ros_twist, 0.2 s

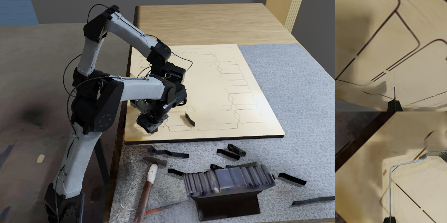R 262 15 50, -32 35 -88, 77 64 -2, 2. L 280 108 52, -28 -17 -95, 60 -80 -3, 2. Camera 239 -693 759, 11 74 -67, 99 -15 0

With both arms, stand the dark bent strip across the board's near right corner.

right_twist: {linear: {x: -0.003, y: -0.004, z: -0.018}, angular: {x: 0.00, y: 0.00, z: 0.00}}
right_gripper: {position: 0.000}
left_twist: {linear: {x: 0.001, y: 0.000, z: -0.018}, angular: {x: 0.00, y: 0.00, z: 0.00}}
left_gripper: {position: 0.000}
